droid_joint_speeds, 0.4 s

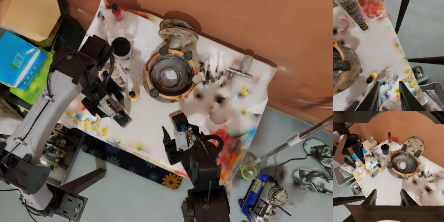R joints 27 83 63 -18 -17 -6, 354 -24 217, 53 60 -59, 70 -71 -10, 49. L joints -6 119 109 -92 28 112, 344 144 160, -22 -45 -87, -91 42 1, 37. Camera 314 -15 972, 9 3 -100, 35 -94 1

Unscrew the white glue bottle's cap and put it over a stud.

[0.09, 0.03, -0.57, 0.83, -0.11, 0.00, 0.46, 0.00, 0.00, 0.00, 0.00, 0.00, 0.00, 0.61]
